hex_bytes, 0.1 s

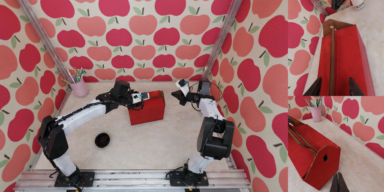R 170 644 560, -77 36 53, 57 -1 82, 0. L -28 635 511, 67 57 48, 15 52 -84, 42. Camera 861, -1 76 65, 100 2 0

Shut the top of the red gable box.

800800800800800800FFF8008008008008008008A2
